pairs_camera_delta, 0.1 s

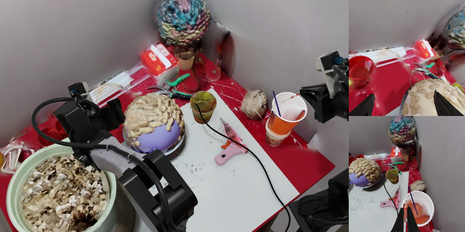R 308 -57 1018, -55 -31 78, 81 -43 40, 3. L -187 -22 1161, 11 -49 86, 89 -35 -31, 78. Camera 1138, 0 -53 -85

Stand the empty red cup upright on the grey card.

R: position x=+20 y=+6 z=+9 rotation rx=+3.5 ry=+5.7 rz=-0.7 grip=-3 | L: position x=-26 y=-11 z=+11 rotation rx=-0.7 ry=-3.6 rz=+16.0 grip=+1
